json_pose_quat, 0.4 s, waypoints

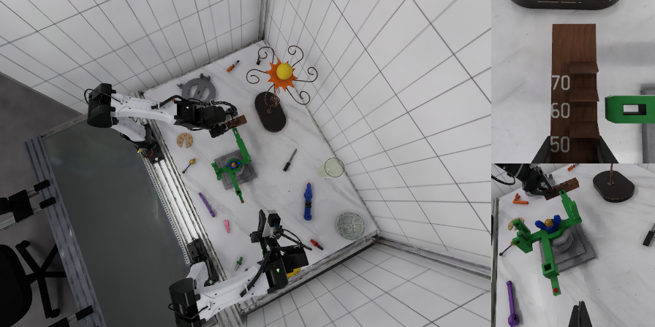R 322 -219 209, 21 84 -50, 89 -37 -25, 0. L 357 186 98, 49 -3 -87, -7 -100 0, 35. Camera 297 -149 976, 8 16 -98, 89 -45 0
{"right": {"position": [0.322, -0.219, 0.209], "rotation": [0.361, -0.753, -0.429, -0.344], "gripper": 0.000}, "left": {"position": [0.357, 0.186, 0.098], "rotation": [0.008, 0.967, -0.032, 0.253], "gripper": 0.035}}

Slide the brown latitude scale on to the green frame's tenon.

{"right": {"rotation": [0.362, -0.753, -0.429, -0.343]}, "left": {"position": [0.356, 0.183, 0.103], "rotation": [0.007, 0.963, -0.031, 0.268], "gripper": 0.000}}
